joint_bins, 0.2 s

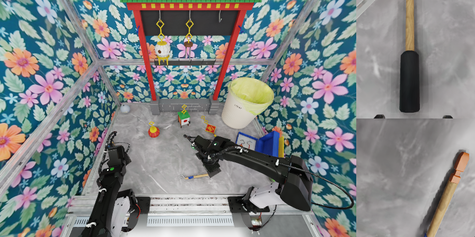R joints 51 88 67 -66 0 114, 171 -94 99, 1 1 -100, -89 -46 -1, 89. L joints 13 47 23 -27 -15 -19, 221 404 79, 52 40 -75, 61 -79 0, 44. Camera -46 62 799, 62 0 -78, 0 -100 0

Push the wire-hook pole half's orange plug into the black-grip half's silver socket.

128 128 128 128 128 129 254 127 127 127 129 128 127 125
